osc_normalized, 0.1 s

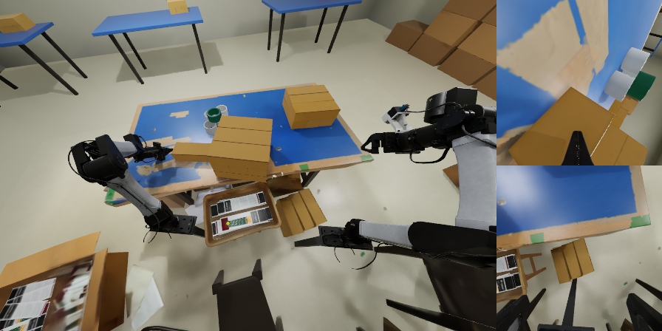R 279 -435 297, 46 5 -89, 7 -100 -2, 95. L 408 536 57, 66 -46 -60, 64 -8 76, 0. Camera -84 3 717, 52 7 -85, 8 -100 -3

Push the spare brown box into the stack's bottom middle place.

[0.029, 0.029, -0.042, 0.018, -0.028, 0.103, -1.00, -0.010, -0.049, -0.001, -0.003, 0.009, 0.004, 1.00]
